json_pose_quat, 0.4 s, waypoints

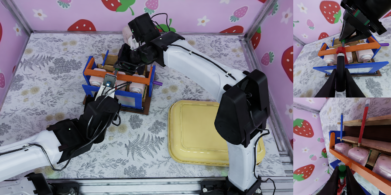R 409 78 167, 22 68 -70, -10 -70 -71, 15. L 302 110 162, 90 -5 -43, -18 -95 -26, 18. Camera 0 -3 696, 47 -3 -88, -2 -100 3
{"right": {"position": [0.409, 0.078, 0.167], "rotation": [0.376, -0.919, 0.088, -0.082], "gripper": 0.015}, "left": {"position": [0.302, 0.110, 0.162], "rotation": [0.065, -0.831, 0.147, -0.532], "gripper": 0.018}}

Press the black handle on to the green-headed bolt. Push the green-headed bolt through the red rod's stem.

{"right": {"position": [0.402, 0.082, 0.176], "rotation": [0.382, -0.918, 0.080, -0.074], "gripper": 0.000}, "left": {"position": [0.302, 0.110, 0.163], "gripper": 0.000}}
